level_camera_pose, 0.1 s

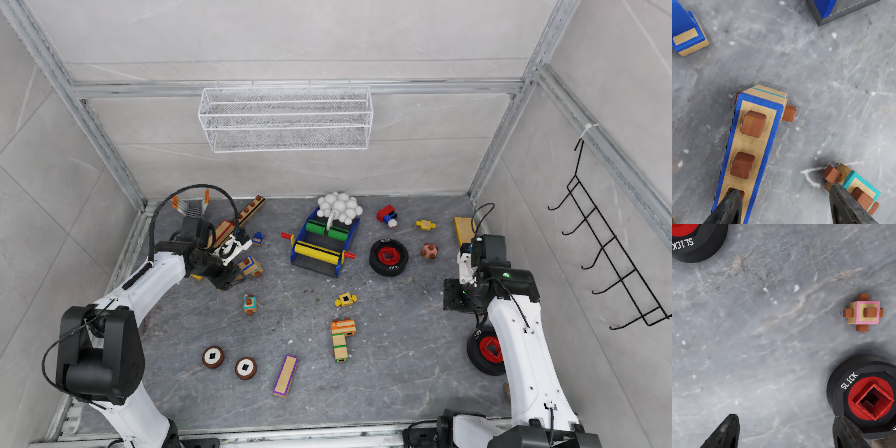R 300 732 348, 4 94 34, 100 -1 -10, 54. L -254 822 465, 35 88 33, 74 -4 -67, 53. Camera 912, 2 79 61, 100 -2 0
R575683337504594534600499490054 L436706366535588533574496433053

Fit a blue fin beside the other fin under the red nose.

R575683337504594534600499490056 L436705374521590537589498454056
